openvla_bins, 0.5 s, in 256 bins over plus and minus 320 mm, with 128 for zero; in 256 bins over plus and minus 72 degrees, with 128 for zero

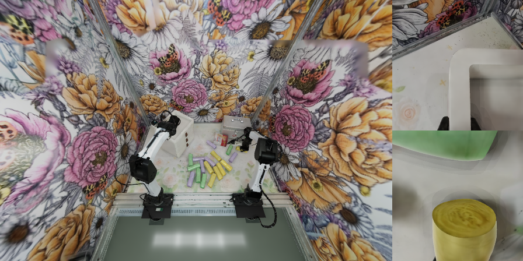R 422 178 1010, 0 65 76, 37 -71 60, 27. L -260 28 819, -59 12 80, 51 -71 49, 17. Camera 901, 1 -65 -76

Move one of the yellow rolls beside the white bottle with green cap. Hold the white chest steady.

128 128 128 128 128 128 28 128 128 128 128 128 128 8
